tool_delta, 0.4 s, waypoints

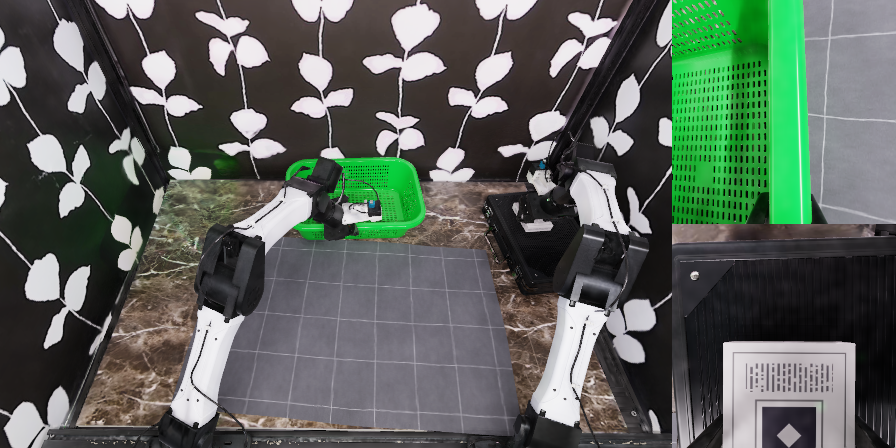R 508 774 653, -3 94 35, 100 0 9, 64. L 43 776 616, 55 81 22, 2 26 -97, 18. Camera 860, 0 77 63, 100 0 0

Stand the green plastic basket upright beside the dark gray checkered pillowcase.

R510499510502507499489 L500508510497502501482
